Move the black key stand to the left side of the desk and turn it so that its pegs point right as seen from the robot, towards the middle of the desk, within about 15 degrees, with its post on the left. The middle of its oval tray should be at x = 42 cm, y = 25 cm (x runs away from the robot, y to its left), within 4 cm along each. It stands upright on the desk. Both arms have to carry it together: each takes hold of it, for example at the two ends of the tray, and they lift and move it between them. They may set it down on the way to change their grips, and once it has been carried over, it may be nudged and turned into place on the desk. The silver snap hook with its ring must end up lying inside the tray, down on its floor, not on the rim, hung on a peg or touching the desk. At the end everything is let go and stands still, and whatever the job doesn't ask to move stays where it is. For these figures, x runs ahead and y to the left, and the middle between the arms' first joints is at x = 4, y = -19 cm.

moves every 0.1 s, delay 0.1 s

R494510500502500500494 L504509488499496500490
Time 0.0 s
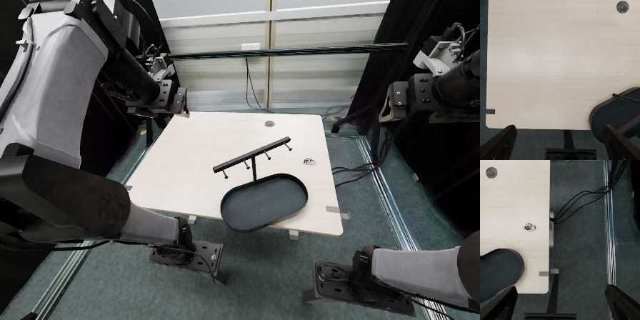C549 R586563327508588546599500483091 L448566352506591541598501482090

R488520501503500499494 L508517477498492500490
R482526501505500499500 L511523467498488500494
R488511504508502498500 L507510474501489501500
R491506507511504497492 L504508476503486501488
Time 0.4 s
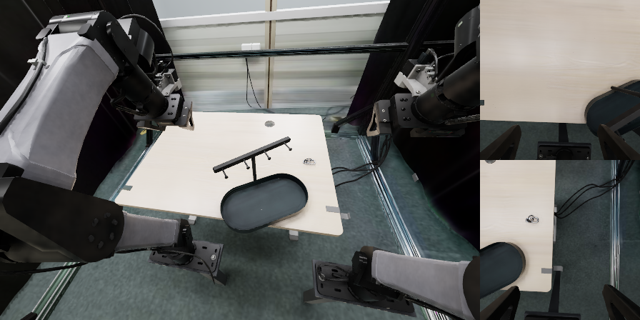C549 R580573325505590544599501487087 L452573343505593536599500486083

R491509509512504497492 L504513476502484501488
R485518508511504497500 L507521468499483501494
R490511507510504498500 L503514475501485501500
R491509509511505498493 L502513476502483501489
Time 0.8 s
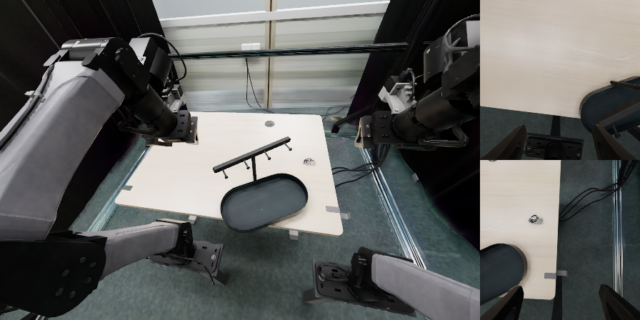C549 R575581325507588548599499487079 L456579335501594535600501495071

R492510511512505498493 L502517474502481501489
R486517509511504498500 L506522468501481501494
R491510509510505498500 L500515476502482501500
R492508510511505498493 L498516477503480501489
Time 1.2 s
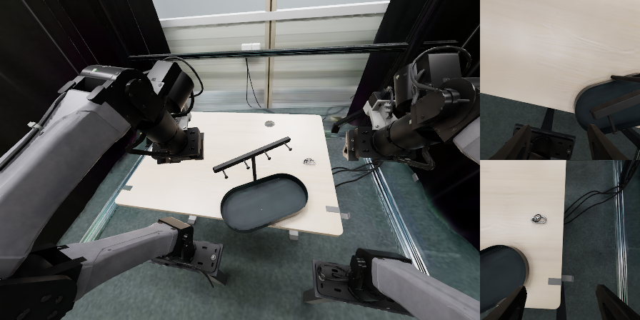C549 R570589325509585552599498487071 L461586326497594535600500506059

R492510511512506498493 L499520474504478502489
R487517509512505498500 L502527468504478503494
R491509509511505499500 L496518476504479503500
R490510510513506499493 L491517481508476504494
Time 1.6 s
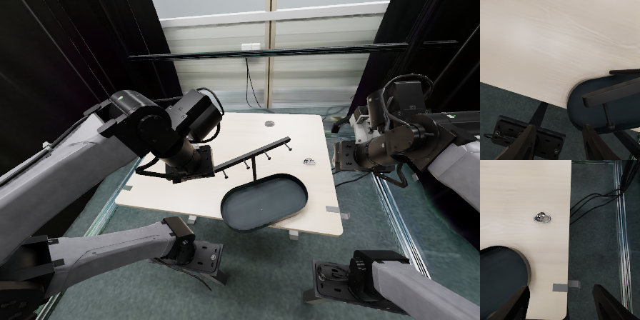C549 R565597325510584554599497487067 L466594317495593536599500513051

R488513512514507499493 L491517484511475505494
R486516510513506499500 L492518483510479507500
R486518511513506500493 L490518490512478507500
R486517513515507500493 L489518496513478507500
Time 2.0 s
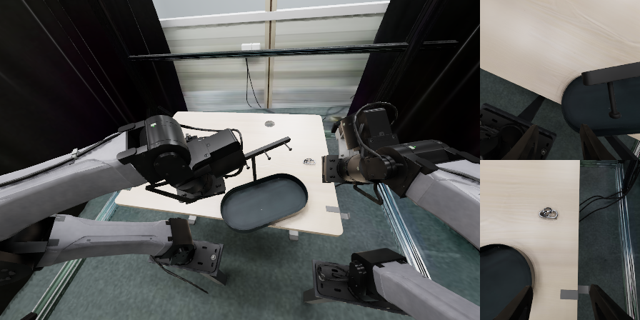C549 R560606325512581558599495487057 L470600312490591541596498528045

R487514513515507500500 L488516498513482508500
R487512513515507500493 L491521498511485507495
R488509515516508501493 L495526499511486505495
R487513514514507501500 L498532499510488504500
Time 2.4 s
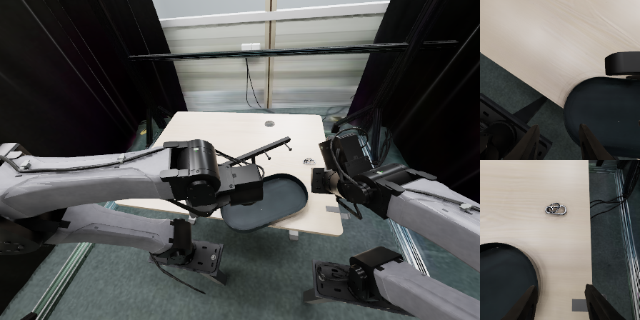C549 R554615325513576563599494486047 L469609309478587544591503540041

R491509513512507501500 L501524501509491502500
R493505513512507502493 L502520502507493500500
R493501513512507502493 L501516503506495499500
R493502510511506502500 L499516503505496501500
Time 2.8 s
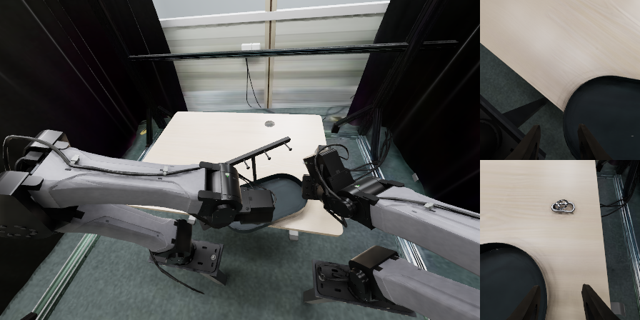C549 R550621326515573567599494484041 L472619308474586545588503547041

R494502509509505501500 L497514502504497502500
R497500508509505501500 L497511502503498502500
R498499508508505501500 L495508501503499503500
R498499507508505501500 L494507501502499504500
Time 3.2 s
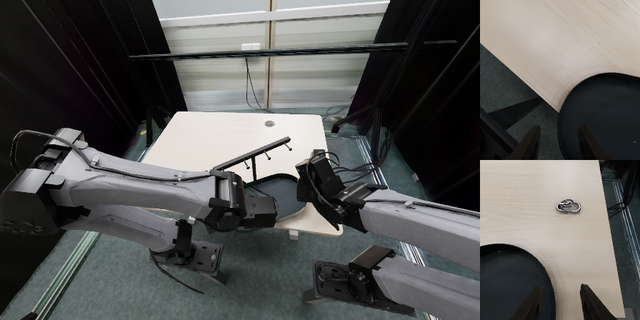C549 R548624327516570569598494483041 L473624308475586545587500549041

R498499507507504501500 L493506501502499504500
R498499506506504501500 L492506501502499504500
R498499505506504501500 L491506500502499505500
R499498505506504501500 L490504500501499505500
